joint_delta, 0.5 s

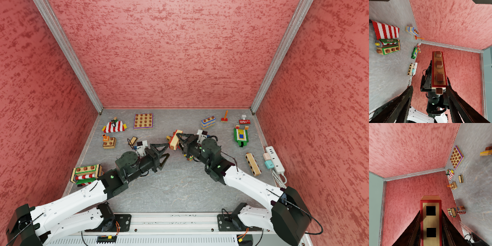R joints 41 70 41 23 -6 98, 301 -20 269, 68 73 -10, -18 2 -98, 31. L joints -49 56 35 12 0 -98, 237 31 262, 65 -74 -16, 21 -3 98, 63. Camera -122 -36 893, 63 -1 -77, -1 -100 1

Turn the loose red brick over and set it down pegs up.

R503501498503478500487 L501550538536512501501
